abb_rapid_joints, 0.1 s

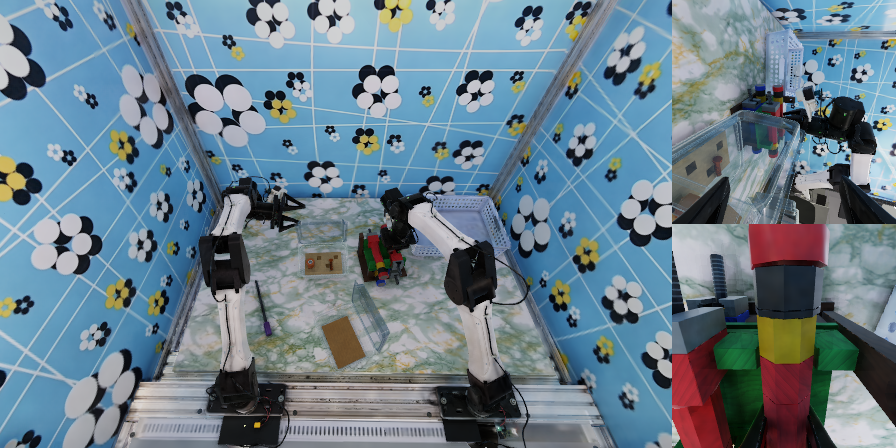R joints 23 132 120 -73 -1 13, 433 -119 90, 8 4 -100, 17 -99 -3, 26. L joints 6 137 125 -70 75 -9, 498 197 190, 14 -95 -28, 5 -28 96, 75. Camera -124 65 896, 64 1 -77, 1 -100 0
T_ROB_R: MoveAbsJ [22.8,131.5,119.9,-73.5,-1.1,13.4], vmax, fine, tool0;
T_ROB_R: g_MoveTo 25.9;
T_ROB_L: MoveAbsJ [5.7,137.3,125.4,-69.9,74.8,-9.1], vmax, fine, tool0;
T_ROB_L: g_MoveTo 75.3;

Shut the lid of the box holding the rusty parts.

T_ROB_R: MoveAbsJ [22.8,131.7,119.1,-72.9,-1.0,13.4], vmax, fine, tool0;
T_ROB_R: g_MoveTo 0.0;
T_ROB_L: MoveAbsJ [4.2,130.2,119.2,-75.0,70.9,-3.9], vmax, fine, tool0;
T_ROB_L: g_MoveTo 76.2;
